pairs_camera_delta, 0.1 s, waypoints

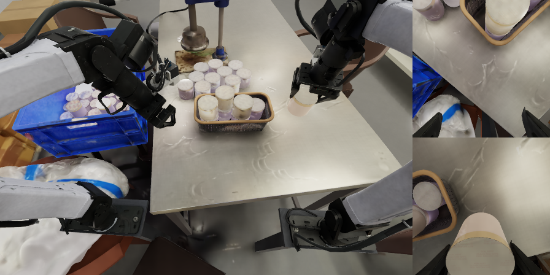R 284 -117 536, 5 38 92, 95 26 -15, 65. L -128 -67 515, 27 28 92, 75 54 -38, 91. Camera 562, -3 -55 -83

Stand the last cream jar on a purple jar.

R: position x=-30 y=-24 z=+17 rotation rx=+0.8 ry=+0.6 rz=-0.2 grip=-17 | L: position x=+1 y=+0 z=+0 rotation rx=+0.5 ry=-0.1 rz=-0.3 grip=+1
